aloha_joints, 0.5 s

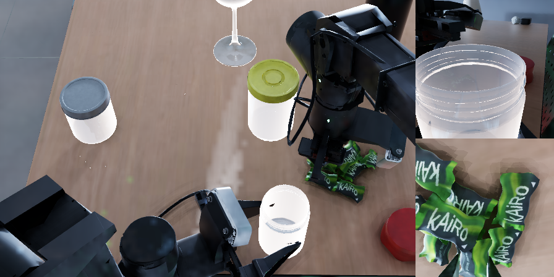R joints 23 145 135 -78 0 131, 456 -109 28, 1 0 -100, -95 30 -1, 21. L joints -37 130 43 86 29 3, 334 -41 43, 43 -90 -3, -90 -43 -2, 63. Camera -1 5 705, 58 6 -81, 4 -100 -5
[-0.638, 2.275, 0.746, 1.497, 0.511, 0.057, 0.72, 0.401, 2.533, 2.360, -1.366, 0.007, 2.283, 0.24]

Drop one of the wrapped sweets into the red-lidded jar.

[-0.638, 2.270, 0.742, 1.473, 0.507, 0.055, 0.26, 0.443, 2.354, 2.411, -1.452, 0.100, 2.025, 0.17]
